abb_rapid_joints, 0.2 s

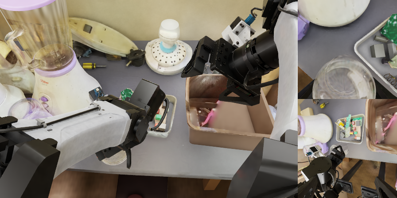R joints -19 87 93 -88 -33 -2, 288 -140 269, 28 48 -83, -17 -82 -54, 95. L joints -31 88 48 -35 -30 -61, 294 63 73, 44 31 -84, 56 -83 -2, 82. Camera -57 -20 665, 62 -2 -78, -3 -100 0
T_ROB_R: MoveAbsJ [-18.7,87.0,92.9,-88.3,-33.0,-1.7], vmax, fine, tool0;
T_ROB_R: g_MoveTo 94.6;
T_ROB_L: MoveAbsJ [-31.0,87.6,47.6,-35.2,-29.6,-60.9], vmax, fine, tool0;
T_ROB_L: g_MoveTo 81.9;

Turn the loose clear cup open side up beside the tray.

T_ROB_L: MoveAbsJ [-30.8,87.4,47.4,-35.5,-29.7,-61.2], vmax, fine, tool0;
T_ROB_L: g_MoveTo 75.8;
